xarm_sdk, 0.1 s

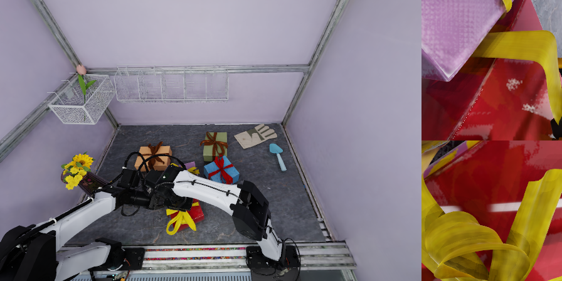R 164 54 104, -1 0 -100, -18 -98 1, 14. L 188 120 84, 3 -81 -58, -33 -55 76, 0. Camera -52 -64 791, 64 0 -77, -1 -100 -1
right.set_servo_cartesian([164.4, 54.0, 104.1, 179.7, 0.7, -10.5])
right.set_gripper_position(134)
left.set_servo_cartesian([187.6, 119.7, 83.6, 127.2, -16.6, -10.3])
left.set_gripper_position(0)

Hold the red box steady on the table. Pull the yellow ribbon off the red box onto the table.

right.set_servo_cartesian([163.7, 51.2, 162.0, 182.3, -0.3, -10.4])
right.set_gripper_position(90)
left.set_servo_cartesian([188.9, 131.9, 63.6, 133.0, -14.4, -9.3])
